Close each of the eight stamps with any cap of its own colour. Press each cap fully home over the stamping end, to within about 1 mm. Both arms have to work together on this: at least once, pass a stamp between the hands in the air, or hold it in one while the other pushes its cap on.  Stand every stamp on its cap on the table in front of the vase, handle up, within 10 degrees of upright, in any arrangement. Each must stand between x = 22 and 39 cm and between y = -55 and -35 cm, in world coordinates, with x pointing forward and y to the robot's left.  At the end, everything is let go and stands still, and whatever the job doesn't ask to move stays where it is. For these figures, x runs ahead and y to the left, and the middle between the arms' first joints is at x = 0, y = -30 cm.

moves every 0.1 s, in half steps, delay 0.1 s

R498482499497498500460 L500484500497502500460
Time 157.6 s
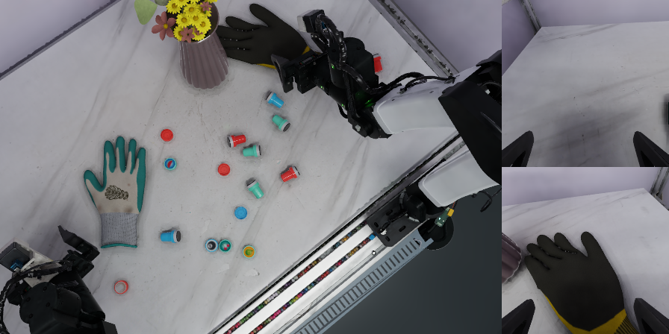C580 R521677345449546573584507555098 L402677243431544558568512572098

R500464497495496504460 L502470501493504500460
R488444473478488513460 L519454514479516501468
R475426453463478525472 L537442531466528502488
R460440427445470529480 L571454549449542501494
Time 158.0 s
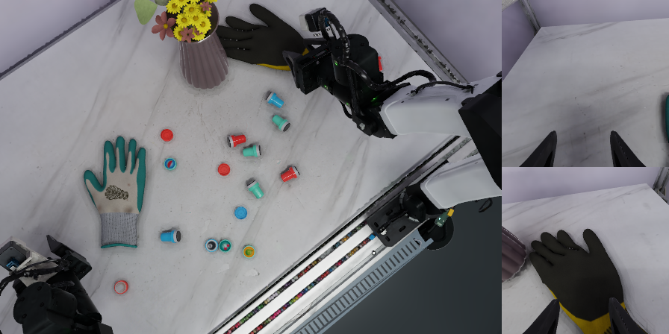C580 R521673343446549569582511556043 L403672244433546558570515569051

R457468405431466528494 L603480553434550498500
R457500387417464523500 L621504552425556496500
R458510380411464521500 L625514544423556499500
R465502403427470517500 L621520539424558500500
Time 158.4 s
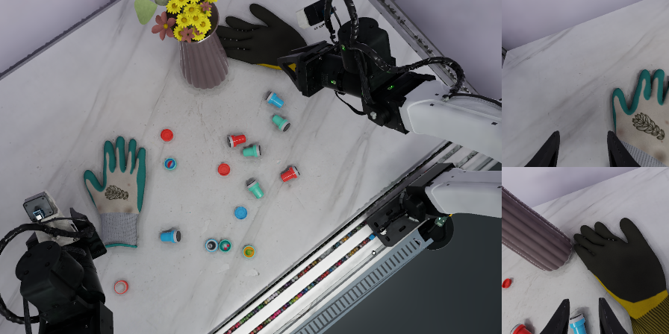C580 R515667332431557544570539560030 L418663258450559563586529542048

R474490428441476515500 L619524538427560500500
R484486458463484512500 L619522538433564499500
R488484476478490509500 L621518542438570498500
R491486488488494506500 L625516544445574496500
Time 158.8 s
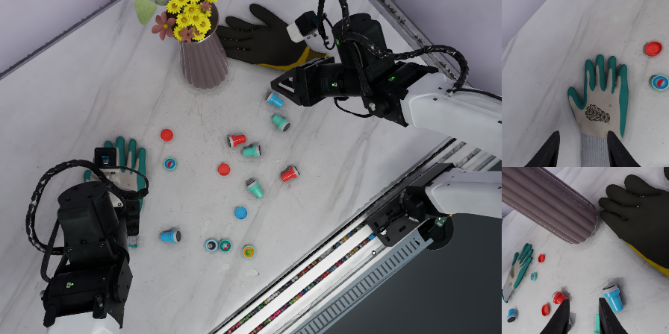C580 R512668322424561520561558554030 L437663269468578554593537502048

R492486497492496504500 L626518545450578493500
R492484501496498505500 L628520547454580491500
R491482506 L629520548458582489500
R494486505 L632522547465584486500
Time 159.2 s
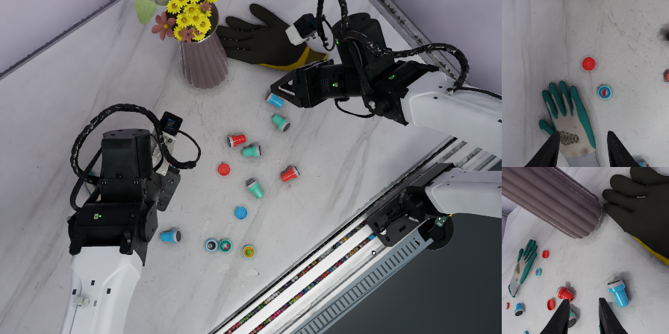C580 R512668320423561517560561552030 L456665281489589545586531460048

R496490505 L635526544468584483500
R499498502 L629538538472590481500
L623548536474594478500
L589558512476576479500
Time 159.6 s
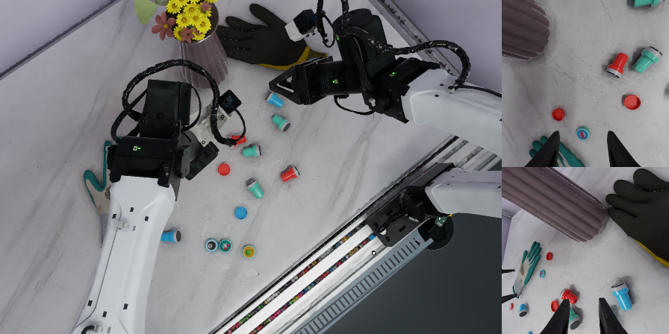C580 R511667321422560516559562552030 L473667293508593535567521429048

L557558491478554483500
L532538474483532490500
L521514479489518492500
L516500489495510494500
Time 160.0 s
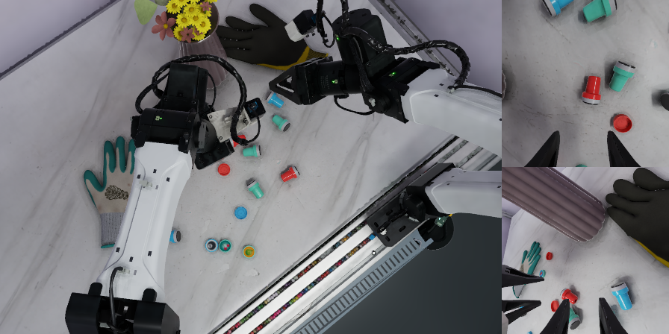C580 R511667321422560516559562552030 L483677296523595521543509410048

L512498491495508494500
L512498491495506494500
L512500491495504494500
L509502492495504496500
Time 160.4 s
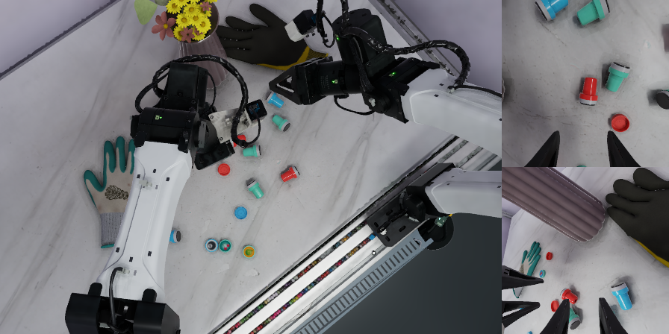C580 R511667321422560516559562552030 L484676295525595520541509409048

L505506494
L502504497
hold
hold
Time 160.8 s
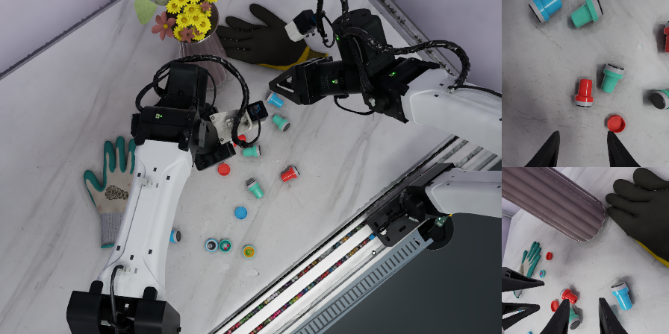C580 R511667321422560516559562552030 L484677294527595518539506408048

hold
hold
L506502509504506501500
L510504517506512502500
L516532519503514502500
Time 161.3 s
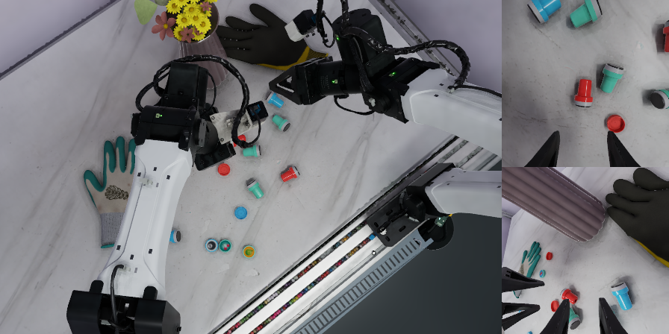C580 R511667321422560516559562552030 L485677295527595518538506408048

L521560516496514502500
L521576509490510503500
L518578506490508503500
L512550504494506501500
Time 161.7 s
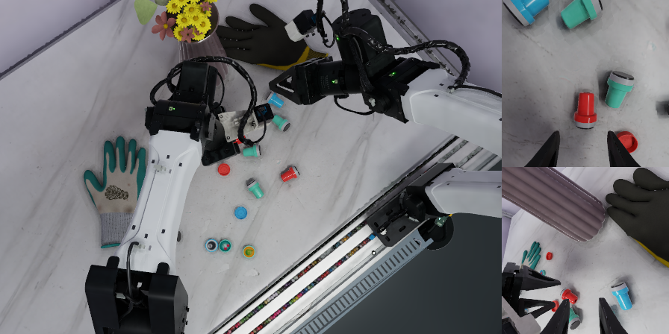C580 R511667321422560516559562552030 L487686297527596513533504406048

L508524506
L504504511
L504496511
L504498508
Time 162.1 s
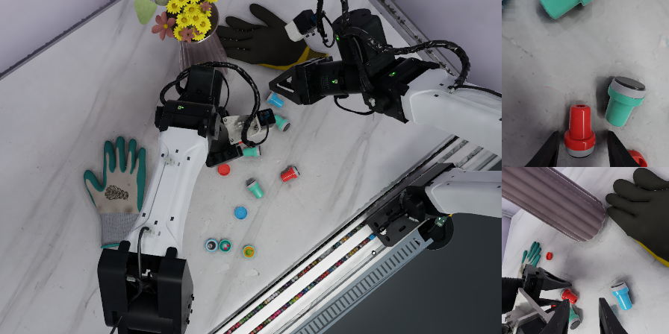C580 R511667321422560516559562552030 L488691296526596510531501405048

L504498505
L504498505502500501465
L504498505502500501465
L504500505502500501481
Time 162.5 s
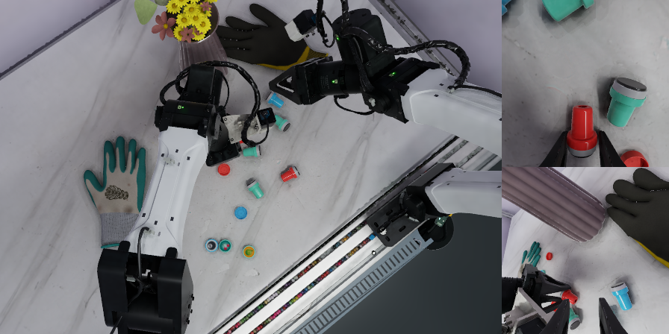C580 R511667321422560516559562552030 L488691297527596511531502405028

L501504498500500500489
L500506497499500502489
L498506499499500502489
L498506496
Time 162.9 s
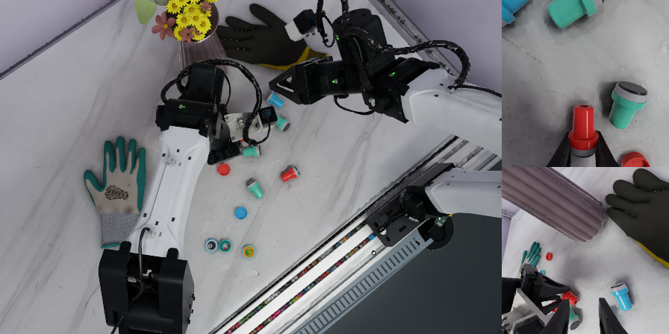C580 R511667321422560517559562552030 L489690298527596511531503405024

L498504496
R497496488487496500507 L495476496
R493490477473492502507 L491450496
R479476444449484501500 L487426488505494474490
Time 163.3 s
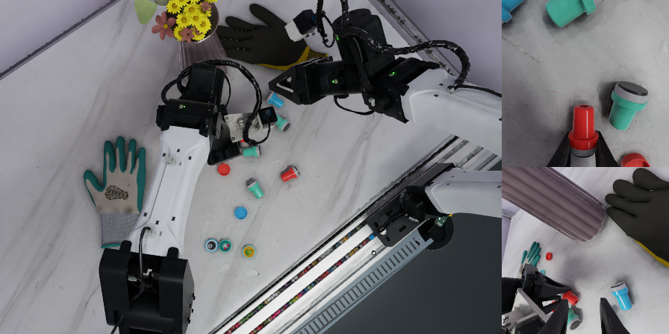C580 R511667321422561515559563551035 L489690297527596511531502405024

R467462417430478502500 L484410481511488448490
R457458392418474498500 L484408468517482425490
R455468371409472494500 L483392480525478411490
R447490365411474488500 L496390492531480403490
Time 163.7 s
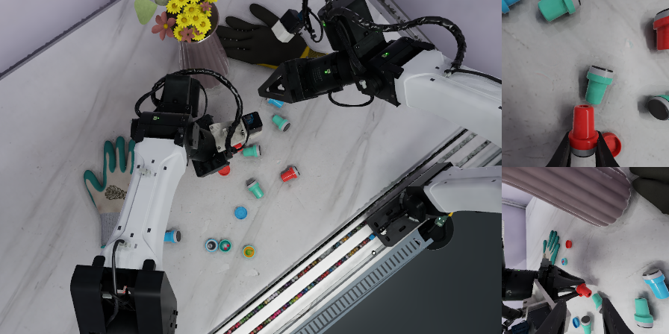C580 R505662313421561493554575538037 L485686290545589511536493407024

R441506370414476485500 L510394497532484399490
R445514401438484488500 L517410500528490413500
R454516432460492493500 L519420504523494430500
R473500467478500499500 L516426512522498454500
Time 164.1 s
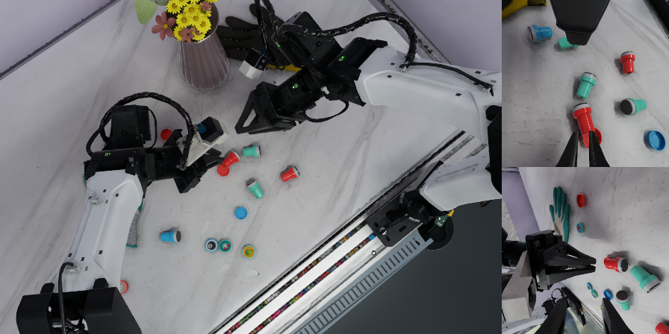C580 R496665296428559463557580516037 L484681287575562523543482411013

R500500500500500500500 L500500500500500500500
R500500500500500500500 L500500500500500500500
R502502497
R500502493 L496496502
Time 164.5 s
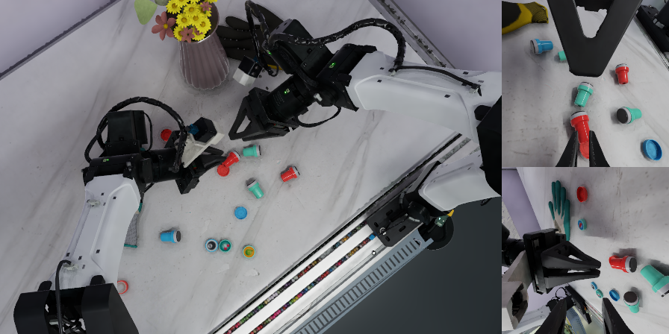C580 R494665295428558461557581514037 L485679287580555525542480411013

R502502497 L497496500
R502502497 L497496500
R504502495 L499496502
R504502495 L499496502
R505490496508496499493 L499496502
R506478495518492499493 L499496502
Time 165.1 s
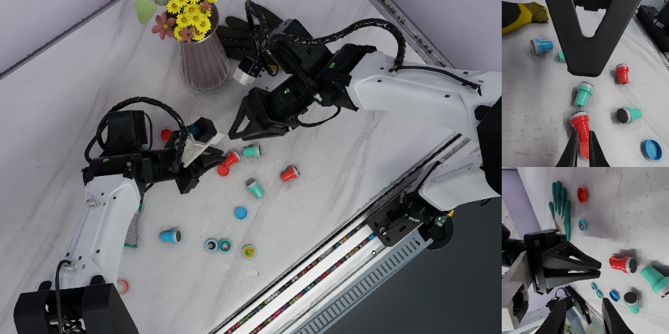C580 R493665295428558462557581514036 L485679287580555525542480411013

R516466489544480501500 L500496500
R522450484569468505500 L500496500
R530446480587458508500 L502496501
R537458481594454506500 L500496500
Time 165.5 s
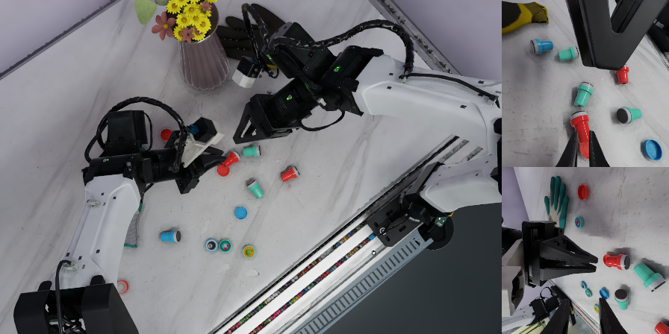C580 R495664293431564465557577528030 L485679287580555525542480411013

R544476481592452497500
R552492481593450490500
R557502481590448483500 L502488501498498506534
R559506482591446479500 L502480501494496515534
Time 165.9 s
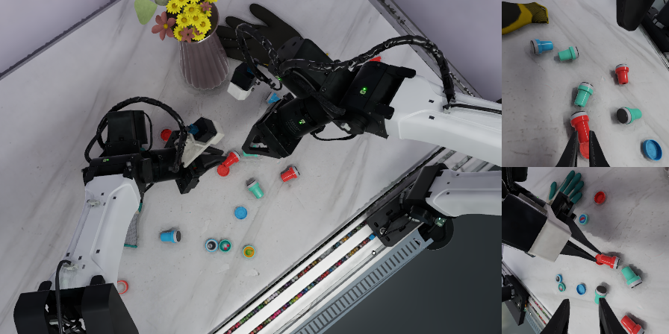C580 R500657288436575482540552575030 L485679287580555525542480411020

R562510484588444474500 L506478505486492535519
R564512486586442470500 L510476510481486556500
R565514487584442466500 L514476511478482569500
R565512487582440464500 L511478506476478577500
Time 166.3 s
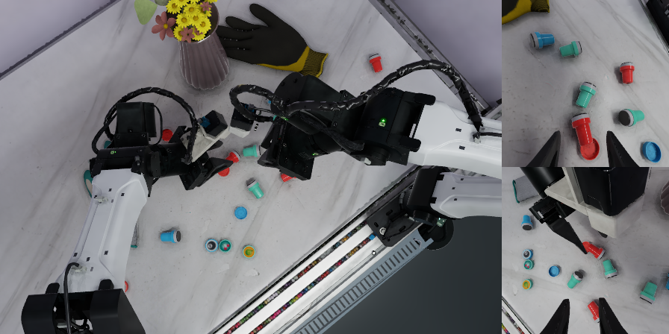C580 R506657284446584499517512598030 L487679289571567523546480413046

R566512490579438459500 L498486503476474582500
R568510494577440455500 L486492502474470583500
R565510497575438451500 L478508499473468585500
R561502499571438449500 L475532493470466585500
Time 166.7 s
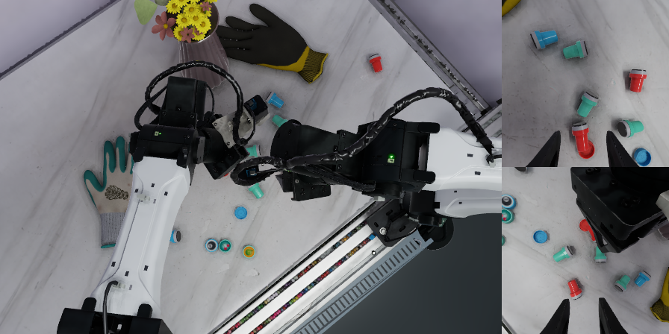C580 R512658278460590515482476595030 L494673292543588521556492418046

R547496508560450458500 L465560483470472570500
R532492514547462465500 L458568476471478551500
R520488517530478477500 L455546476480484533500
R515486514520488487500 L456520489490486523500
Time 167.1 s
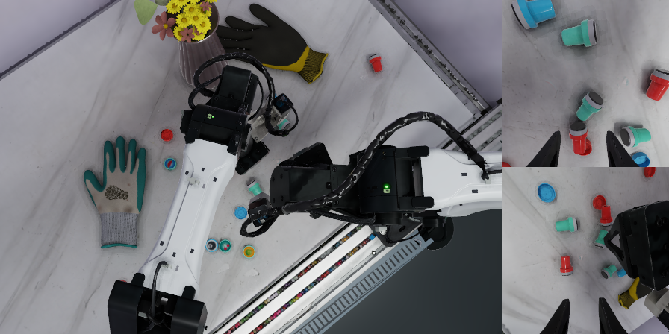C580 R518660277472591530453460578030 L496681291516598512563499423046

R510486510512494494500 L467500497498490516500
R508488506508496496500 L473496502500492513500
R506488505505496496500 L476496502500494513500
R508488503505498496500 L478496503502494511500
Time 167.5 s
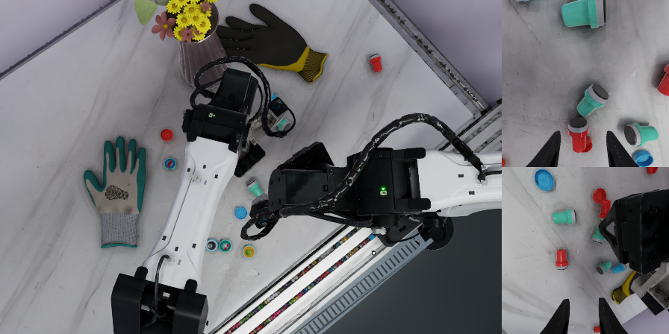C580 R519660278474591533449458575030 L494682290512599510565500424046

R506490502 L480496503501496508500
R504492501 L486498502501498506500
R502496501 L492498501
hold
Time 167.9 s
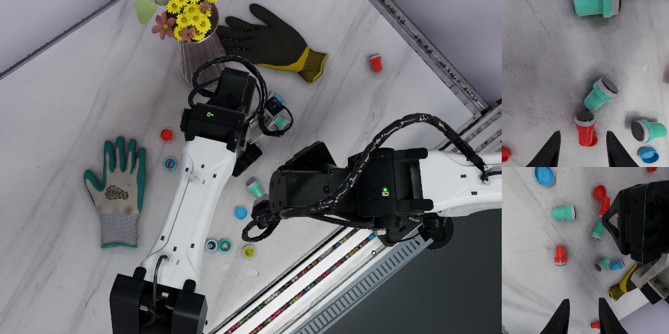C580 R519659278475590535448457573030 L491682290508599510567502426046

hold
L503498500
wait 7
L506520499496500499500
L511540498492500501500
L510554500489500502500
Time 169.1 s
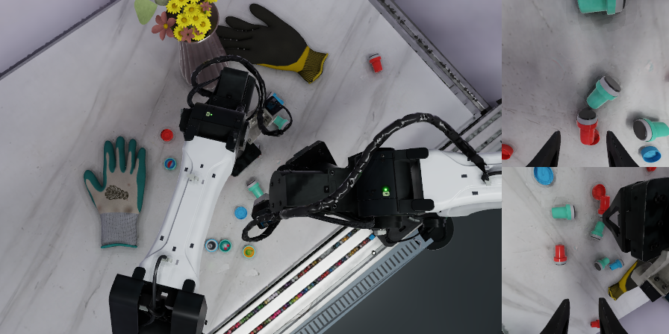C580 R519658279475590535448457573030 L491682290507599510567503426046

L510566497488502503500
L505556494489500502500
L505538494492500501500
L507520498
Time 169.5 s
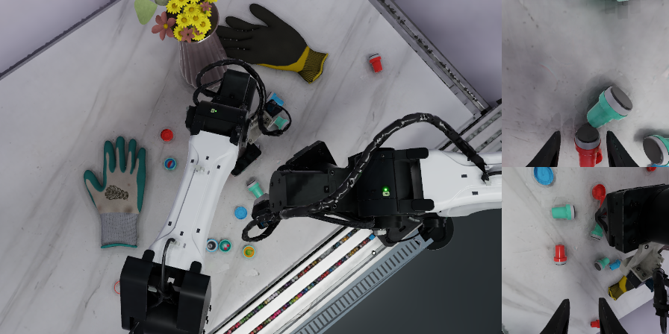C580 R519658279475590535448457573030 L491689291506600506567501426046

L507516498
L507516498
L505518496
L505516496496500499466
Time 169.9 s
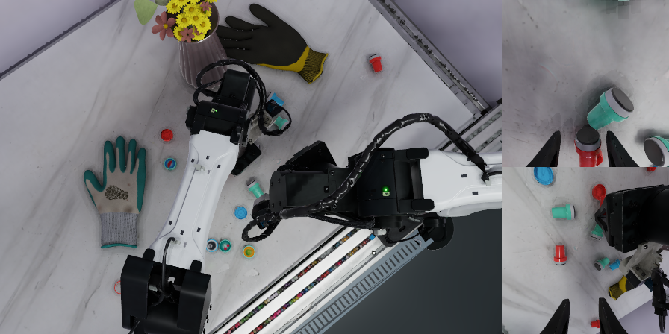C580 R519658279475590535448457573030 L491689291506600506567501426046

L505518496496500499466
L505516496497500500481
L505514496497500500489
L505514496497500500489
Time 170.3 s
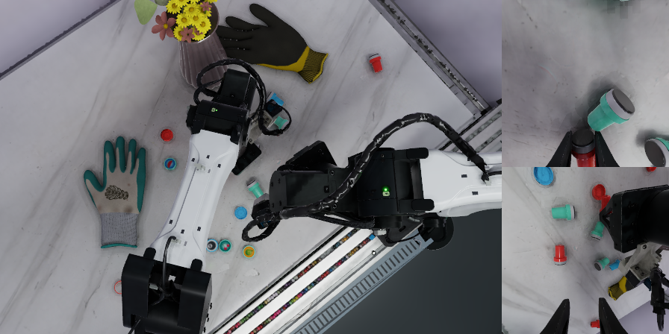C580 R519658279475590535448457573030 L491689291506600506567500426024

L505514496497500500489
R490498490509496502500 L504512495
R479496479518492503500 L504512495
R447490455533488503500 L504486495
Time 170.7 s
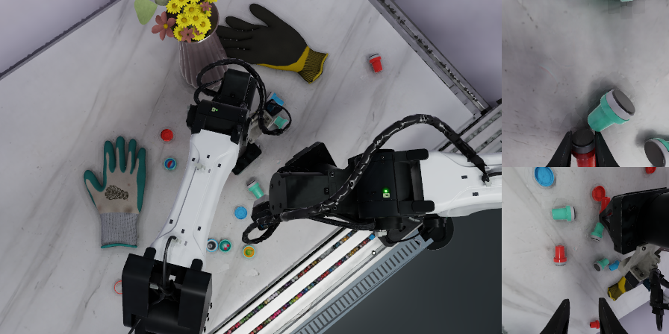C580 R519658277474590536446455571030 L491689291505600505567500426024

R422488441546490505500 L502460494
R400490437556494505500 L496436482488464486490
R397490444562496507500 L487414470482428474490
R397504480564500508500 L475408453471394465490
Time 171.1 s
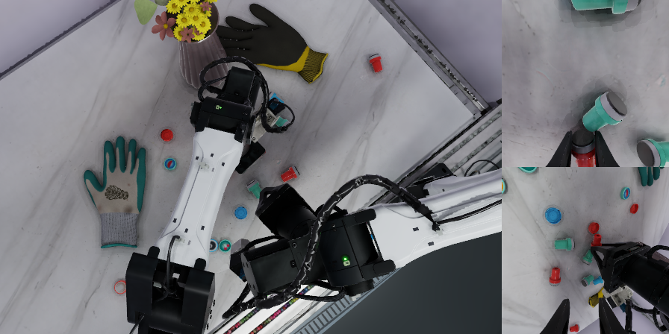C580 R505657264468581549437443553030 L493688290508600503571497430024

R400516509565500507500 L463406447465376463490
R431526541549502505500 L459400441458368466490
R453524552534502505500 L466396439453366467490
R478510546519502504500 L475398441447368470490
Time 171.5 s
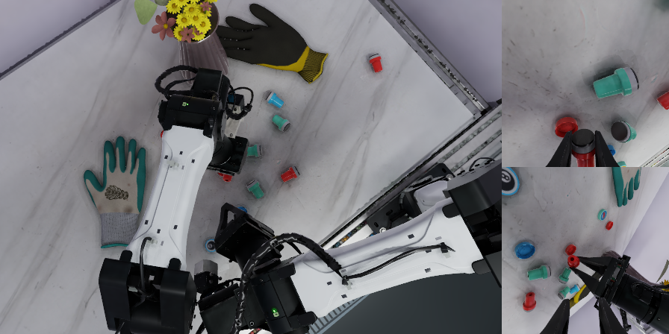C580 R490662261464566566437431535030 L488684283524597491595475483024

R493508532514502501500 L477408437439370471490
R504510518512500497500 L483420450446394479490
R510512517511502496500 L489426462455416483490
R511512516510502493500 L495432476473446489490
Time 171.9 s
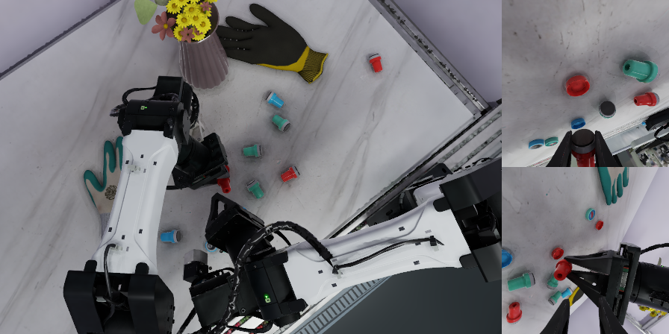C580 R487661264462563568440427534030 L485679277542589484584469546024

R514514515510502493500 L497436480488468493490
R513514512509502492500 L494440485495482496490
R511512508508500493500 L490444487500490497490
R506508505504500495500 L488442489504494498490
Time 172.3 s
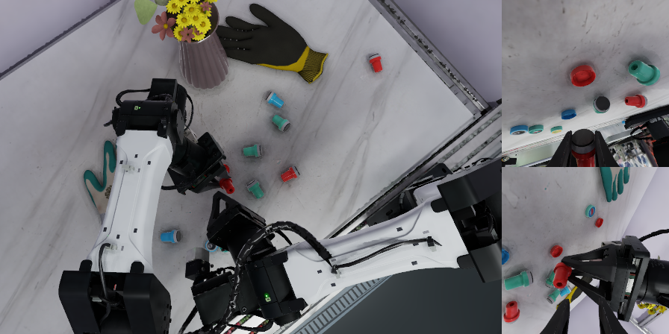C580 R488662265463561570440427532030 L486678275547587482574473561024

R505504504 L487444490506496499490
L488446493506496499490
L492456494506498499490
L496474495
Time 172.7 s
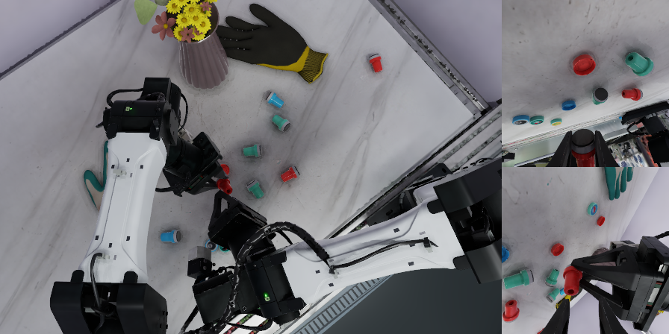C580 R488663266464560571439427531030 L485673274548586484573472563024

L501492498
L502504501
L500506503
L500506503
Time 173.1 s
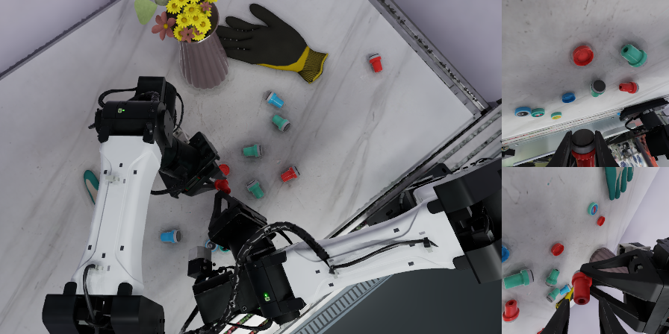C580 R488663266464560571439427531030 L485670274548586484572471563024

L500506503
L500506503
L500506503
L500506503
L500506503
L500506503
R500508507494494501500 L500506503
R499518514489490504500 L500506503
R492520517489490504500 L500506503
R479506511487492510500 L500504500
R479500501490494507500 L501500496
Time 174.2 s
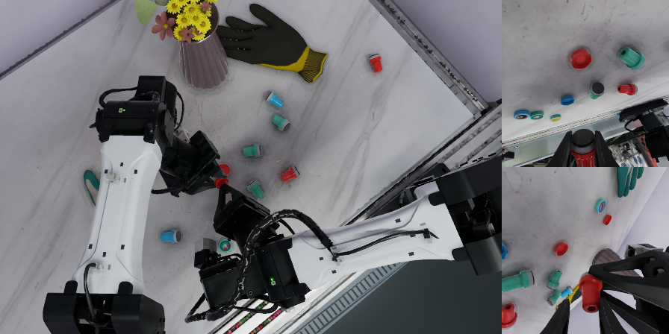C580 R489667270464562570437429530030 L485671275548587485572471563024

R482496494491494508500 L501500496
R486492489492496507500 L501500496
R488490489492496507500 L500500497
R490490490492498507500
